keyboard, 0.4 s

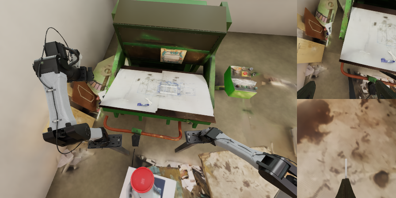R 632 917 -308, 6 71 -70, -100 -1 -10, 1. L -345 542 412, -2 88 48, 100 0 5, 92. Camera 1021, -1 89 46, 100 1 0

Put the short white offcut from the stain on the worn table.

R> d2 f9 s7 x1
